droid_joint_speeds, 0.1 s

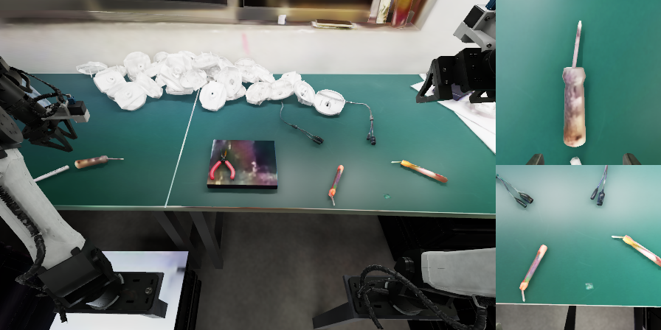R joints -13 76 98 -84 -6 -11, 271 -355 306, 49 -1 -87, -1 -100 0, 94. L joints 36 127 118 -88 14 112, 346 510 111, 4 -27 -96, -97 -26 3, 48. Camera -88 3 547, 63 2 -78, 2 -100 -1

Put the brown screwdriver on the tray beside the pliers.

[0.00, 0.00, 0.00, 0.00, 0.00, 0.00, 0.00, -0.07, 0.03, -0.66, 0.72, 0.01, -0.09, 0.49]
